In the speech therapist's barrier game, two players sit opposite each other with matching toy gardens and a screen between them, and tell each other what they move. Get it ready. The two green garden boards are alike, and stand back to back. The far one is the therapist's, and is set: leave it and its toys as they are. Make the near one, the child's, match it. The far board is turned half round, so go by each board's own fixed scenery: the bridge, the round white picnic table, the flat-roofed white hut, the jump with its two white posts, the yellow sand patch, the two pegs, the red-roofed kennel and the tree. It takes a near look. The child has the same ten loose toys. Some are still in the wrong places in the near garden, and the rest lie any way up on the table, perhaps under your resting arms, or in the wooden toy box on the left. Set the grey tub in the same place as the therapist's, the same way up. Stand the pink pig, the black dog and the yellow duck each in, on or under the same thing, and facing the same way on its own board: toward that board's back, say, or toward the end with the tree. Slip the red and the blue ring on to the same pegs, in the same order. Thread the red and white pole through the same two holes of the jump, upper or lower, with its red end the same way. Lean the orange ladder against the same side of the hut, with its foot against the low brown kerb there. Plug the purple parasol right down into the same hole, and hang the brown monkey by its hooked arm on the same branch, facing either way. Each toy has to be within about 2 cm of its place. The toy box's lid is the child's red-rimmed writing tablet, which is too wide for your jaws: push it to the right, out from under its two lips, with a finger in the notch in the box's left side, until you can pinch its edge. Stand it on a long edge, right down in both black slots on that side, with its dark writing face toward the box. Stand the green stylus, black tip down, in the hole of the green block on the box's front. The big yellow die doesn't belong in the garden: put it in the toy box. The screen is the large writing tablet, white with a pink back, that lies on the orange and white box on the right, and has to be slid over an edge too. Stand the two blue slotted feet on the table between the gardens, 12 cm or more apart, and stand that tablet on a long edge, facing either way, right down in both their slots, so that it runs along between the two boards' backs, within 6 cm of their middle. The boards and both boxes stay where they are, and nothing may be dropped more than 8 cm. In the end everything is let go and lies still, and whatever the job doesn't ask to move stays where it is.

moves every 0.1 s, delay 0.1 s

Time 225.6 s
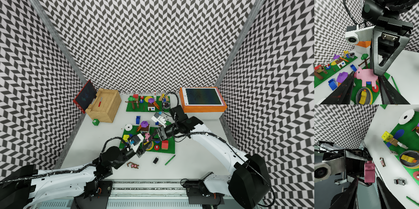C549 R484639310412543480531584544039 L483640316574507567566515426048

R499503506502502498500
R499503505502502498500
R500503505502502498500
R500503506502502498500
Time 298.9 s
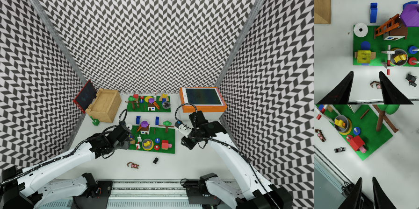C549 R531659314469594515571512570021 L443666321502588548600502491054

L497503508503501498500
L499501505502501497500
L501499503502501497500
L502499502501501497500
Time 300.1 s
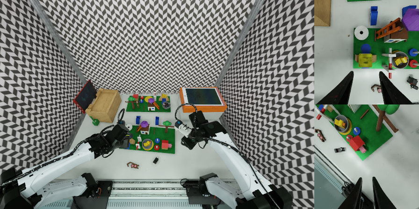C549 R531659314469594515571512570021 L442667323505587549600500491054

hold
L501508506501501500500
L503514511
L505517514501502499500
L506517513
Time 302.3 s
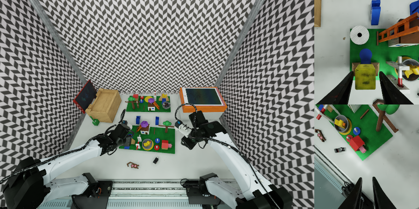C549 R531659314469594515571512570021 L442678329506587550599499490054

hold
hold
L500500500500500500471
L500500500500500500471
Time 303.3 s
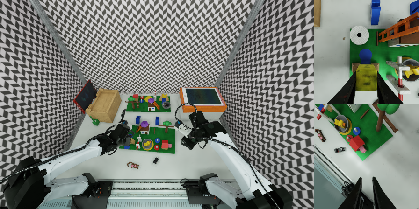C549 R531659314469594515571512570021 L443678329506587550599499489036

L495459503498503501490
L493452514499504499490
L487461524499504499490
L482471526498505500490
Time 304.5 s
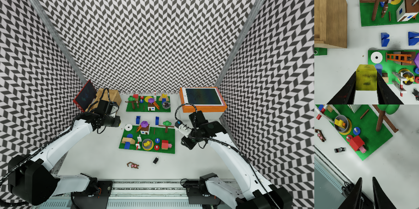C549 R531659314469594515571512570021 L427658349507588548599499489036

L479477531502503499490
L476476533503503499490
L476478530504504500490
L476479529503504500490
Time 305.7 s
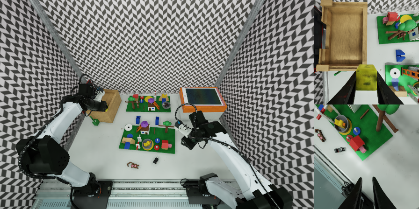C549 R531659314469594515571512570021 L403649371505585553599500490036

L478485529508502501490
L485494522507502500490
L491500517505503500490
L493504515504503500490
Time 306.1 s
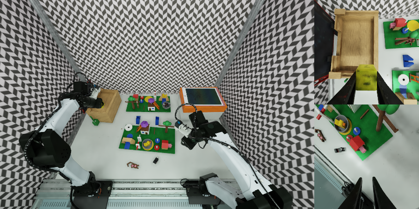C549 R531659314469594515571512570021 L394649379503583556600502491036

L493507513503502500490
L495506511503502499490
L497504509503502499490
L498504508502501499490
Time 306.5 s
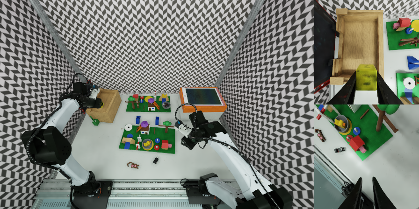C549 R531659314469594515571512570021 L391652381503583556599503490036

L498505508
L498505507
L497505507
L499503506
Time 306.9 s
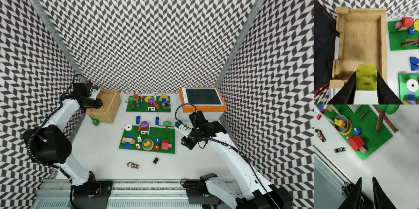C549 R531659314469594515571512570021 L389654382503583556599503490036

L501501506
L503500505
L503499505
L503499504
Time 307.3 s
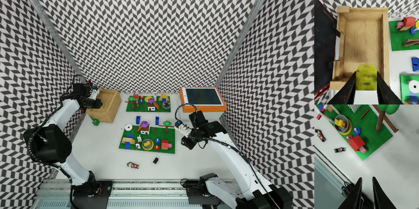C549 R531659314469594515571512570021 L388655382503583556599503491036

L503499504
L503499503
L502499502
hold
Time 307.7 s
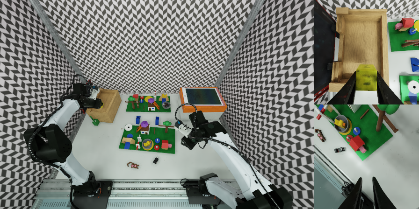C549 R531659314469594515571512570021 L389655383504582557599503490036

hold
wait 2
L500508501498500500490
L500515501496500499490
L500517501496500499490
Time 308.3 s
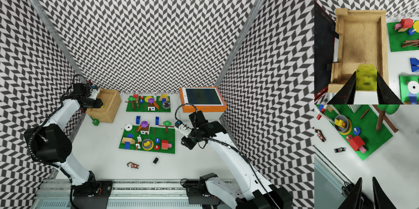C549 R531659314469594515571512570021 L389656384505582557599502489036

L500516501496500499490
L500511500
L500509500498500500490
L500508500
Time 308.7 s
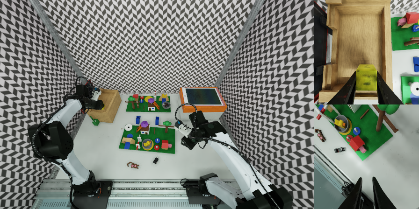C549 R531659314469594515571512570021 L389661384505584553599501489036

L499509500497500500490
L499510499497500500490
L500508499
L500505499
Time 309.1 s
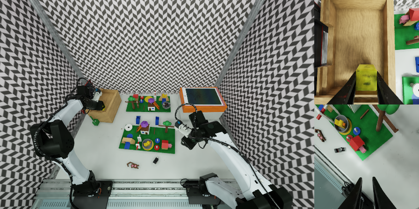C549 R531659314469594515571512570021 L389663384506585552599500489036

L499504499498500500490
L500504499
L500504499
hold
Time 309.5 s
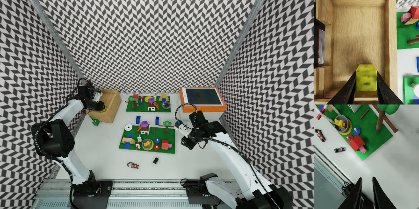C549 R531659314469594515571512570021 L389665384506586551599500489036

hold
hold
R492501503501492499511 L500500499499500500523
R484502506501484499510 L500500499499500500523
R478501510502479499506 L500486493500500500516
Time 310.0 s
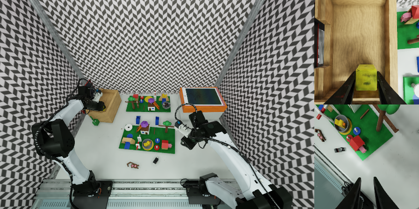C549 R530659314469594514569512571029 L389665384506586550599500489050

R475498513504477500500 L499471488
R477495512505480501500 L499463486
R474495512505478502500 L498461486
R470496513505475502500 L497464486504500500500
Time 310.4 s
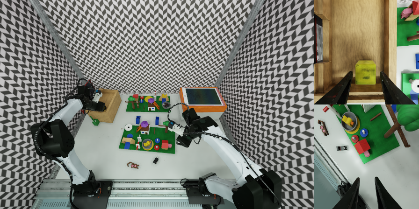C549 R524660316468594509554511583032 L389664381506588547599499489058

R465497514504472502500 L498473489503500500500
R462497514504471502500 L498480493
R461497513505471502500 L500483496
R461498511505471502500 L500483498504500501500
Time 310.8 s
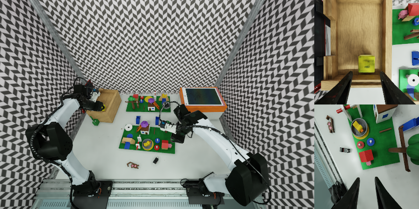C549 R514660320466594502531509595032 L389660379506588547599499489058

R461501510504471503500 L500483499504500501500
R460503510503471503500 L500482499504500501500
R460507508503471503500 L500484499504500501500
R461509505503471503500 L500487500503500500500
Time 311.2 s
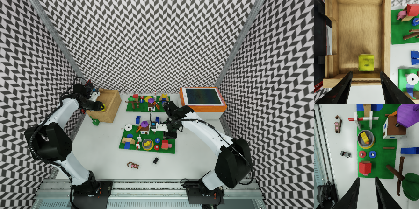C549 R503661324465594497504505600032 L389658378506588548599499489058

R463514503503471503500 L499493500
R465515503503473504500 L499499501
R473513502502479503500 L500503500
R478513501501484503500 L500503500
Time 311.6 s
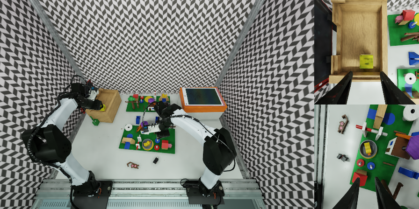C549 R493665326466593490478503598032 L389655378506586550599500489058

R482512500501487503500 L500503500
R484513500501489503500 L500503500
R485513499500490503500 L500503500
R487511499500492502500 L500503500
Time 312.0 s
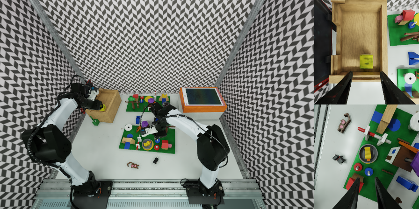C549 R489669326466593487467501595032 L389655378506586550599499489058

R488511498500493502500 L500503500
R488510498499494502500 L500503500
R489510498499494502500 L500503500
R490511498499494501500 L500503500
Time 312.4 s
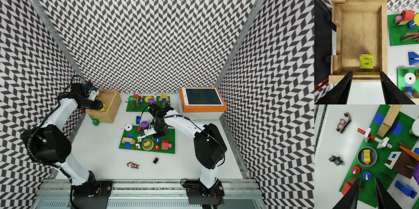C549 R486671326465593487463500593032 L389655378506586550599499489058

R491509498499495501500 L500503500
R492506497499496501500 L500503500
R494504498499497501500 L500502500
R495503498498497501500 L500502500
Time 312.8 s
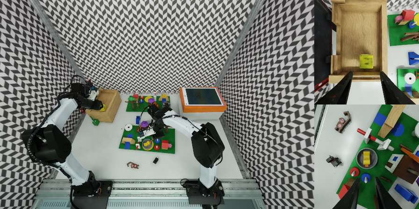C549 R485673326466593486460499592032 L389655378506586550599499489058

R496503497498497501500 L500502500
R496503497498498501500 L500502500
R496502498 L500502500
R497501498 L500502500
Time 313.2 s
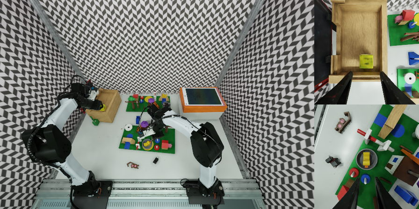C549 R484674326465593485459499591032 L389655378506586550599499489058

R498500499 L500502500
L500502500
hold
hold
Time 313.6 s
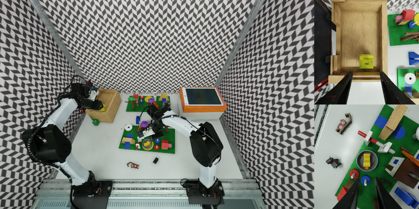C549 R484674326465592484458500591032 L389655378506586550599499489058

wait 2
R495509501501502500500
R491517502502505500500
R492518501501505499500
R495522498500505498500
R499522498500504497500
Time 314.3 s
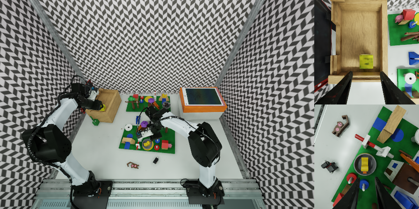C549 R481676326463592486459498591032 L389655378506586550599499489058

R500522497500504497500
R502518498500503497500
R502516499500503497500
R503515499500503496500
